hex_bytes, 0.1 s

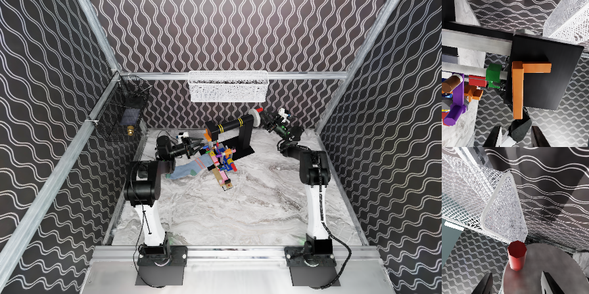R 230 654 746, -72 -35 60, -16 93 34, 44. L -100 697 591, 91 1 42, -6 -99 16, 28. Camera 900, 0 78 63, 100 0 0

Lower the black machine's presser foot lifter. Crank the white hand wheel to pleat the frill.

80080080080080080087B8067FE8107FF8087FAB3A
